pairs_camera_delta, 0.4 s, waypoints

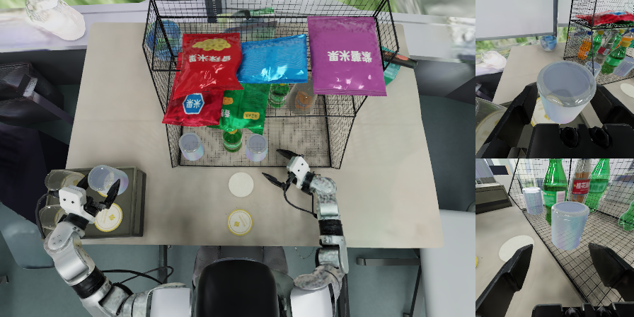R 107 15 816, -81 -42 41, 54 -81 25, 81. L -339 53 680, 28 -80 54, 96 26 -11, 67. Camera 843, -1 -26 -96

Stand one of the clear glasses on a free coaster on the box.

R: position x=+3 y=-9 z=+6 rotation rx=+0.8 ry=+0.4 rz=+1.9 grip=+1 | L: position x=-20 y=-1 z=+12 rotation rx=-0.6 ry=-1.7 rz=-3.8 grip=-11
